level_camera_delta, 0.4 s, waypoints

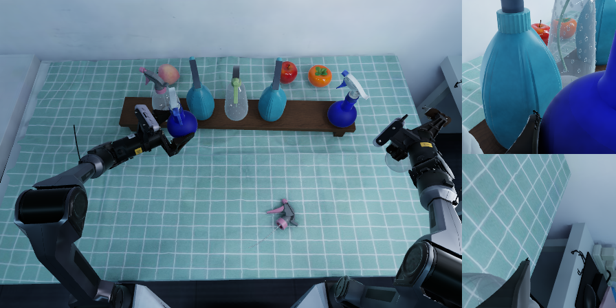R 470 662 393, 33 47 82, 41 -85 32, 99. L -152 707 429, 81 19 55, 56 3 -83, 84. Camera 857, -2 90 43, 100 2 0

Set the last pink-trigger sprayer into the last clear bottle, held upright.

R524523482509503528501 L450479516499489498460
